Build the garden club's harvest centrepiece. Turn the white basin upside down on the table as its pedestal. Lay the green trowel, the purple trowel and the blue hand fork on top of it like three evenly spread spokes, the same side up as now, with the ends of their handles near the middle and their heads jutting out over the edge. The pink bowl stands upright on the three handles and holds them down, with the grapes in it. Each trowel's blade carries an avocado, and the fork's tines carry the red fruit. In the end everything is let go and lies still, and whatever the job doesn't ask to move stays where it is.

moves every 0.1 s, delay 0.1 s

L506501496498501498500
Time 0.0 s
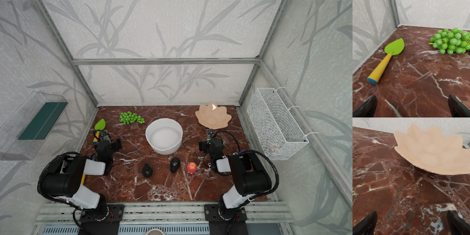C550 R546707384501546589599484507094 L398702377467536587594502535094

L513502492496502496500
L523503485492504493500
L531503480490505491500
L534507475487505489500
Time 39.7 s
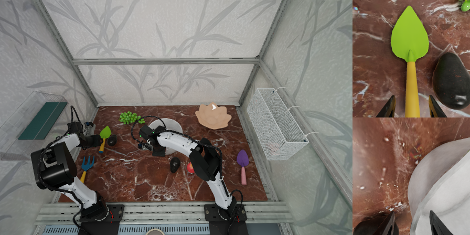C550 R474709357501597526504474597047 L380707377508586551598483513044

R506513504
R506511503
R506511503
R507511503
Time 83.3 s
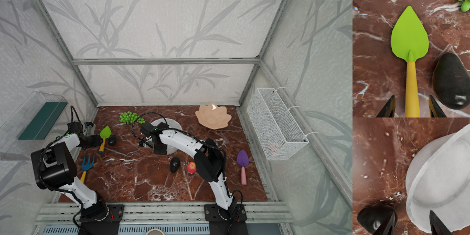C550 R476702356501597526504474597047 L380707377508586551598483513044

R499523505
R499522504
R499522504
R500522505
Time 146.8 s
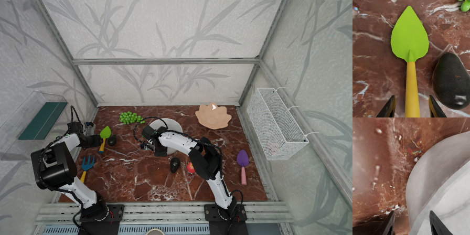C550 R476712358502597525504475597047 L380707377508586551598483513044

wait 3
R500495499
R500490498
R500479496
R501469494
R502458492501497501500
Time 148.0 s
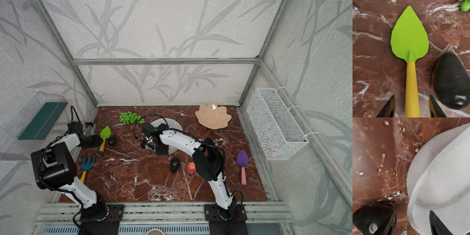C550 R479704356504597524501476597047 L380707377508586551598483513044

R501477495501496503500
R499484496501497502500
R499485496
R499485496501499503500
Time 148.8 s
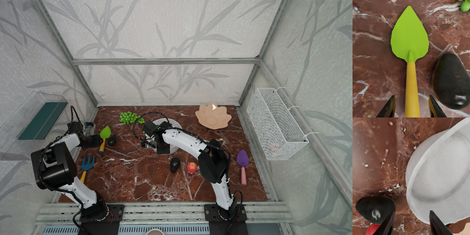C550 R480698355501597526497474597047 L380707377508586551598483513044

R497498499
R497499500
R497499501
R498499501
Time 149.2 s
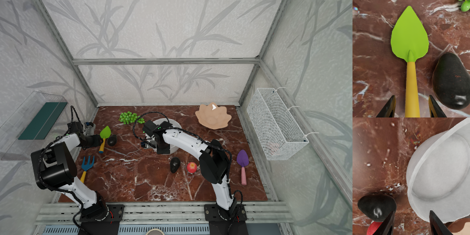C550 R480698355501597526497474597047 L380707377508586551598483513044

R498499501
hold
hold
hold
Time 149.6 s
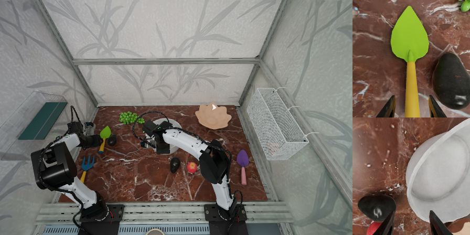C550 R480697355500597526497474596047 L380707377508586551598483513044

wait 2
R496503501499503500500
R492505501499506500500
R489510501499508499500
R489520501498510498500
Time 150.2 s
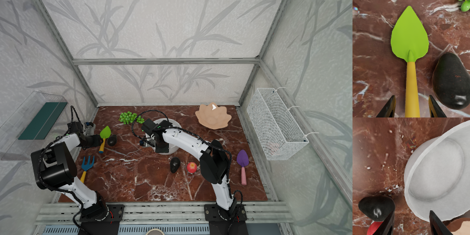C550 R478695356498596528499472596047 L380707377508586551598483513044

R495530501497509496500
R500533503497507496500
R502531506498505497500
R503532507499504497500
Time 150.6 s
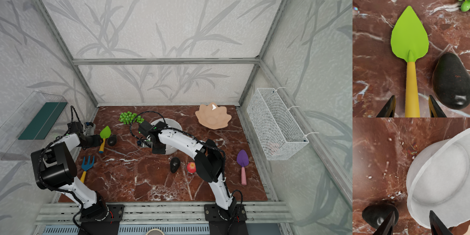C550 R474698356500597526504474596047 L380707377508586551598483513044

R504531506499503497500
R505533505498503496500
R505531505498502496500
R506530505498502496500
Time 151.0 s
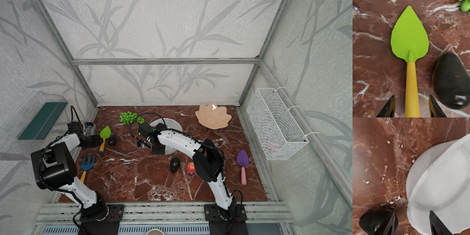C550 R473702356499596527505473596047 L380707377508586551598483513044

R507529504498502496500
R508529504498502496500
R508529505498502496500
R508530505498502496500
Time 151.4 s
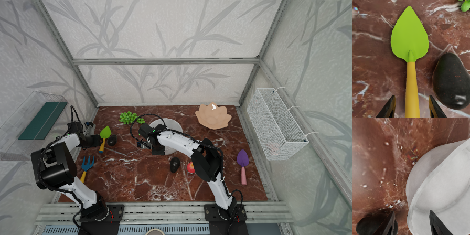C550 R473705357499596527505473596047 L380707377508586551598483513044

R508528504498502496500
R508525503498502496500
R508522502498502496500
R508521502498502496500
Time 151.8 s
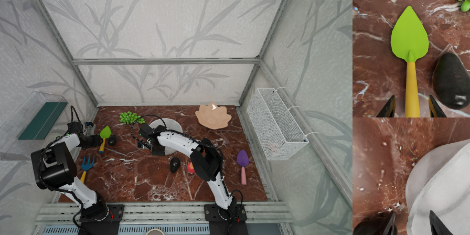C550 R473707358499596527505473596047 L380707377508586551598483513044

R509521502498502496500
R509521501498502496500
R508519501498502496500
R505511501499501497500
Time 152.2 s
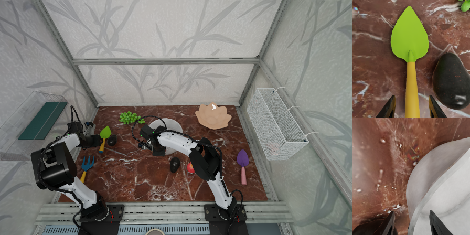C550 R474710358501597526506474596047 L380707377508586551598483513044

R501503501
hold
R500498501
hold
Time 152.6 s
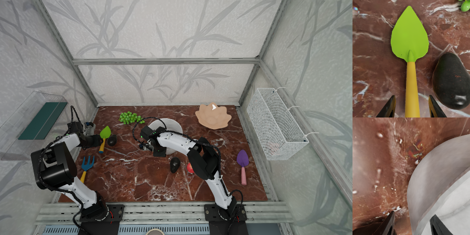C550 R475712358503597525506475597047 L380707377508586551598483513044

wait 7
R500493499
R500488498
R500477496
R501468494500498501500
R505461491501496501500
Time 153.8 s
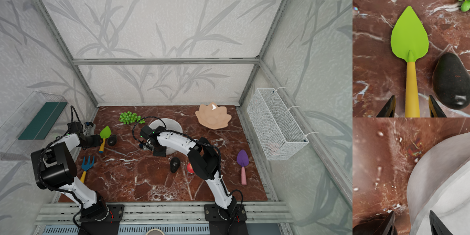C550 R475710358504597525505475597047 L380707377508586551598483513044

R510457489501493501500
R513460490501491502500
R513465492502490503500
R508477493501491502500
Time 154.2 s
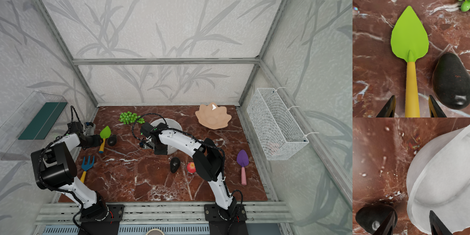C550 R478702356503597525501475597047 L380707377508586551598483513044

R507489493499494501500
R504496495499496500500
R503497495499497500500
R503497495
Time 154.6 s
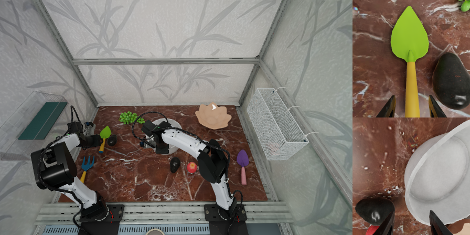C550 R479698356501596527497473596047 L380707377508586551598483513044

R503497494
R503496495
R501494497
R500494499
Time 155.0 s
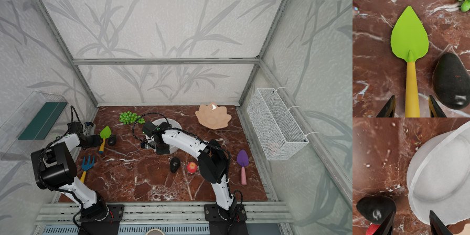C550 R480699355501597526495474597047 L380707377508586551598483513044

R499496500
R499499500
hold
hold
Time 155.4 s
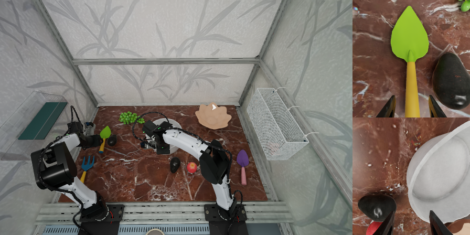C550 R480697354500597526495474596047 L380707377508586551598483513044

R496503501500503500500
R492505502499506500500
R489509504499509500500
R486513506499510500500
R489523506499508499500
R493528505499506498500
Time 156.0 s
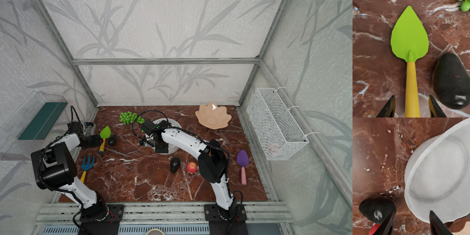C550 R478697356500597526502474597047 L380707377508586551598483513044

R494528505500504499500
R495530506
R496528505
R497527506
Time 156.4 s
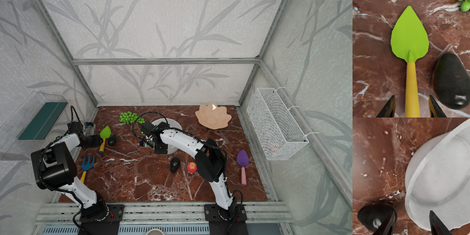C550 R477701356501597526505474597047 L380707377508586551598483513044

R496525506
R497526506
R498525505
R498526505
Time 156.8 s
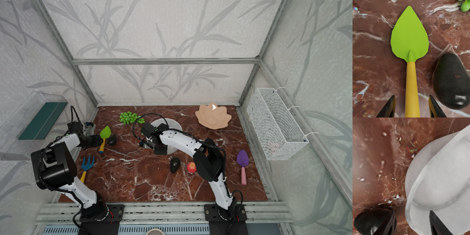C550 R476704357500597526505474596047 L380707377508586551598483513044

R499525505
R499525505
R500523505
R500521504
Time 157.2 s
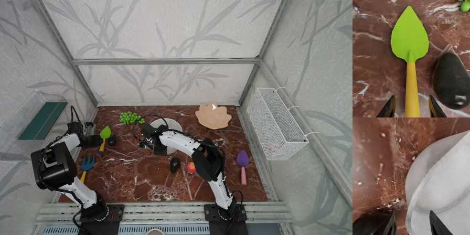C550 R476707358500597526505474596047 L380707377508586551598483513044

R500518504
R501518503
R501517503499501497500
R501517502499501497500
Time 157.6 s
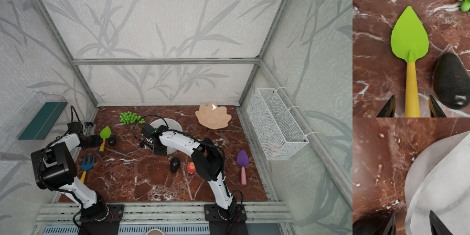C550 R476708358500596526505474596047 L380707377508586551598483513044

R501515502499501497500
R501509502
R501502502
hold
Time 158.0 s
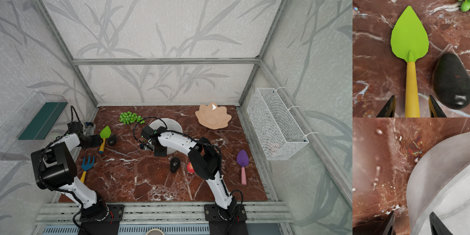C550 R476712358503597525505475597047 L380707377508586551598483513044

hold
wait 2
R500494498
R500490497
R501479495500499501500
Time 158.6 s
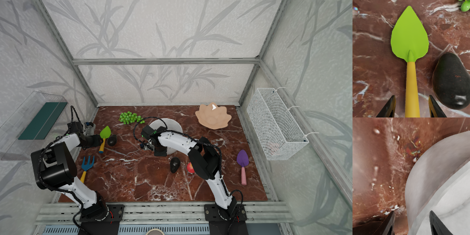C550 R476712359503597525505474597047 L380707377508586551598483513044

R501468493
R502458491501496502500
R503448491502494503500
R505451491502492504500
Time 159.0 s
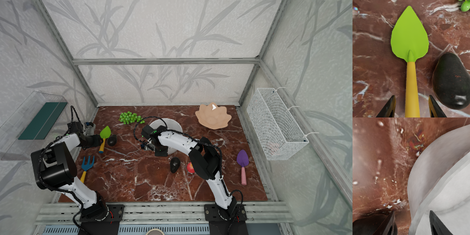C550 R478709357505597524504476597047 L380707377508586551598483513044

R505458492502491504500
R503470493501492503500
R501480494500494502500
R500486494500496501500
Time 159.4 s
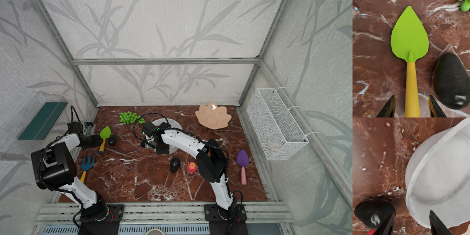C550 R480701356502597526500474597047 L380707377508586551598483513044

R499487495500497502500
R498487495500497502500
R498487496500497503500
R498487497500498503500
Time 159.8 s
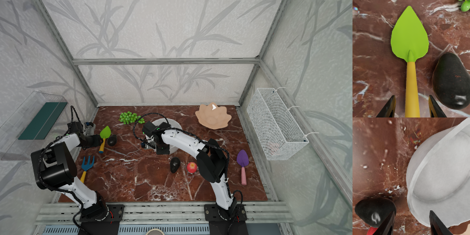C550 R480701355503597525498475597047 L380707377508586551598483513044

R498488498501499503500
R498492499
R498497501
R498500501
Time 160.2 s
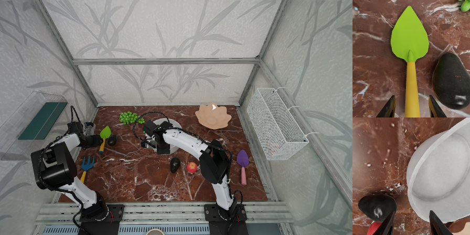C550 R480697355500597526498474597047 L380707377508586551598483513044

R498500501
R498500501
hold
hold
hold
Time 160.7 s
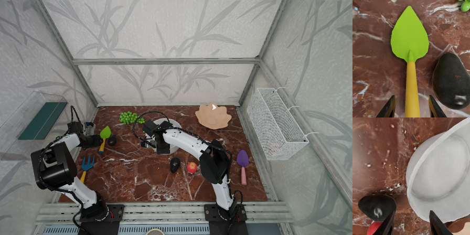C550 R480697355500597526498474597047 L380707377508586551598483513044

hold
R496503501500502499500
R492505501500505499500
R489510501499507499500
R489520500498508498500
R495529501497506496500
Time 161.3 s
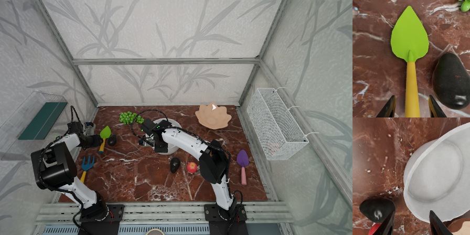C550 R477695356498596527501473596047 L380707377508586551598483513044

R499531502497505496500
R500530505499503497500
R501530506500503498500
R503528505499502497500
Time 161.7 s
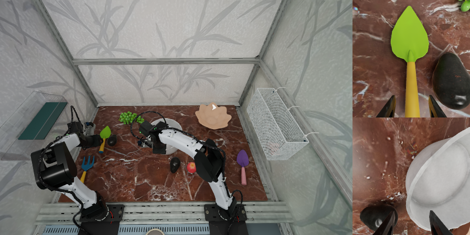C550 R475700356499597526504474596047 L380707377508586551598483513044

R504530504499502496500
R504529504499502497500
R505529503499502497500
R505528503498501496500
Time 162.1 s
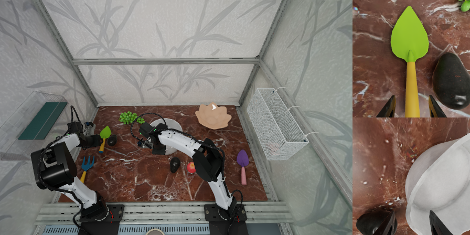C550 R474703357499596527504473596047 L380707377508586551598483513044

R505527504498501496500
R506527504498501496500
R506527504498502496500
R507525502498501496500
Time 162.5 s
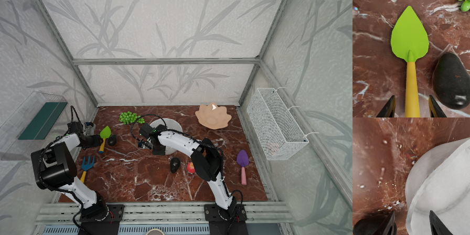C550 R474706358499596527505473596047 L380707377508586551598483513044

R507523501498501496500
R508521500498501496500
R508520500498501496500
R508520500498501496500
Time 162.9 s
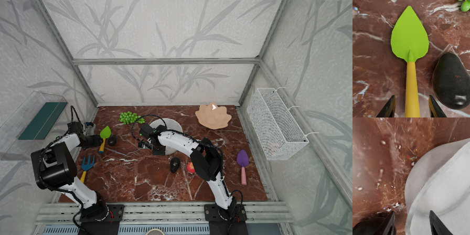C550 R473707358499596527505473596047 L380707377508586551598483513044

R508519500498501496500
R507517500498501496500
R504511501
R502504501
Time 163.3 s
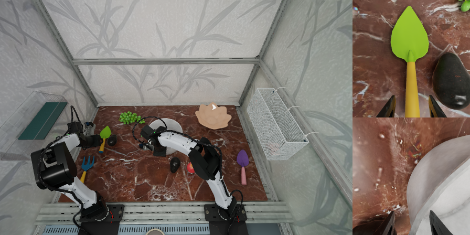C550 R475711358502597525505475597047 L380707377508586551598483513044

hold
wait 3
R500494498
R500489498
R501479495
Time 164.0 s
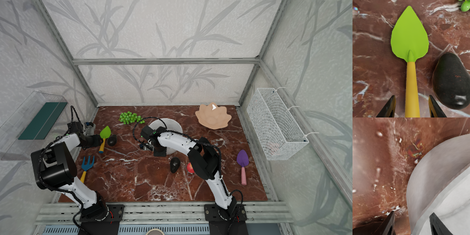C550 R475712358503597525505475597047 L380707377508586551598483513044

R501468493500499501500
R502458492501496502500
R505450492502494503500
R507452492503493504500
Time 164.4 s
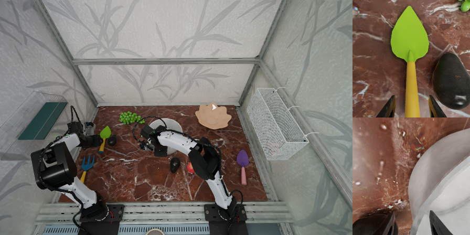C550 R478709356505597523503477597047 L380707377508586551598483513044

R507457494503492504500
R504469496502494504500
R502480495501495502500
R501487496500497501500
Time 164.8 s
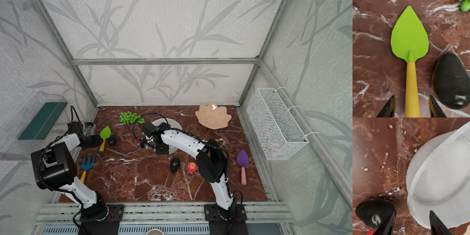C550 R479701355502597526498474597047 L380707377508586551598483513044

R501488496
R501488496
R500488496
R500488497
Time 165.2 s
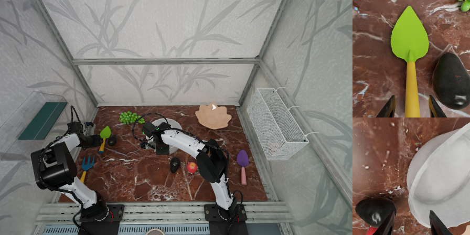C550 R480700355502597525496475597047 L380707377508586551598483513044

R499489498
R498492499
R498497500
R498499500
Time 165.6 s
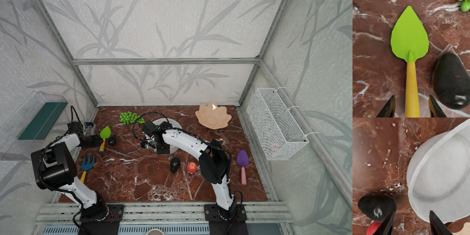C550 R480698354501597526496474597047 L380707377508586551598483513044

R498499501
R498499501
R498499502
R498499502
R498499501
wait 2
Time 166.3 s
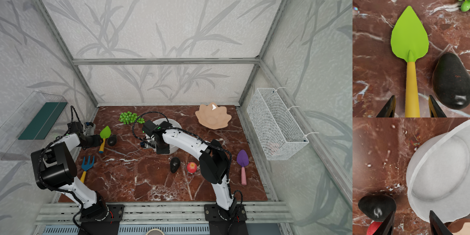C550 R480697355500597526496474596047 L380707377508586551598483513044

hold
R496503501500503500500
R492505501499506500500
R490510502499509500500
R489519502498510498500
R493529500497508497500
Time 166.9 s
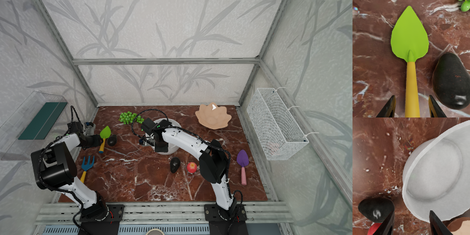C550 R477695356498596528502472596047 L380707377508586551598483513044

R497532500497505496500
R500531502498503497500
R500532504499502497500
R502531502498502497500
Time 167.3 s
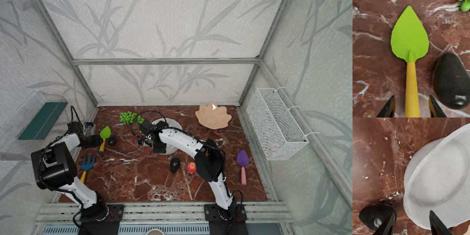C550 R475699357500596527505474596047 L380707377508586551598483513044

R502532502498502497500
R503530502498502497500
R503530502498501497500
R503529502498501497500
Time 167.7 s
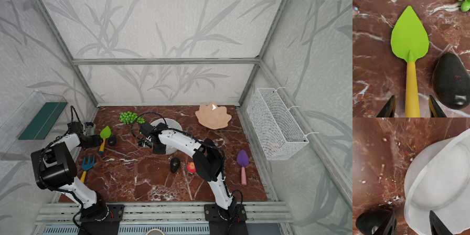C550 R474703357499596527505473596047 L380707377508586551598483513044

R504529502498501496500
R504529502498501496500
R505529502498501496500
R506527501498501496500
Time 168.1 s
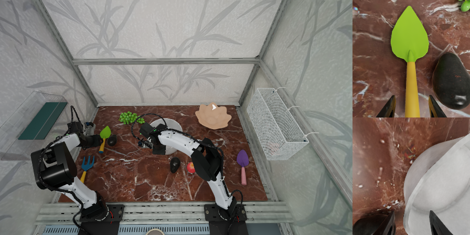C550 R474705358499596527506473596047 L380707377508586551598483513044

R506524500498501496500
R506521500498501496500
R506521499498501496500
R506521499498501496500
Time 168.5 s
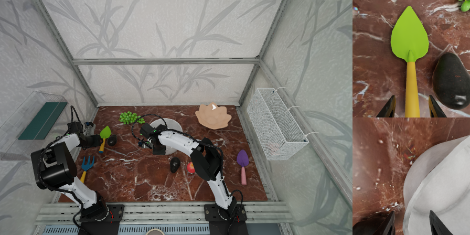C550 R474707359499596527506473596047 L380707377508586551598483513044

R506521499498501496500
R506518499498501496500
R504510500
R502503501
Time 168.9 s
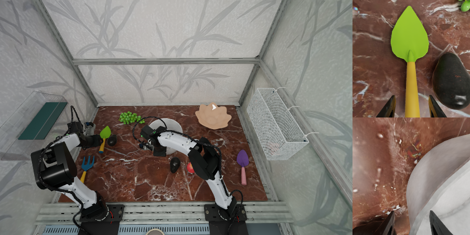C550 R475712358502597525505475597047 L380707377508586551598483513044

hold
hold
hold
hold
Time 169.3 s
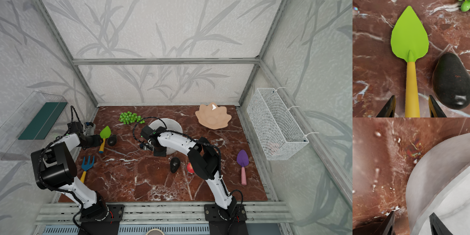C550 R475712358503597525505475597047 L380707377508586551598483513044

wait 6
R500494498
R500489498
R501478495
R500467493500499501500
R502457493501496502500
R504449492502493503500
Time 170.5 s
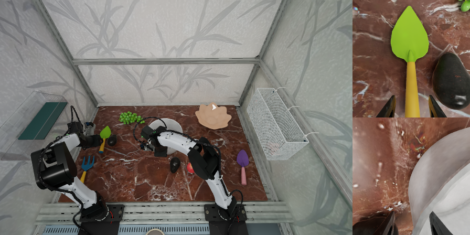C550 R477711357505597523505477597047 L380707377508586551598483513044

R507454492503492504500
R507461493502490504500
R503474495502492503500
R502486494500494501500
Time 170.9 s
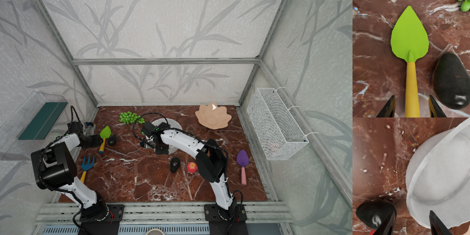C550 R479700356502596526501474596047 L380707377508586551598483513044

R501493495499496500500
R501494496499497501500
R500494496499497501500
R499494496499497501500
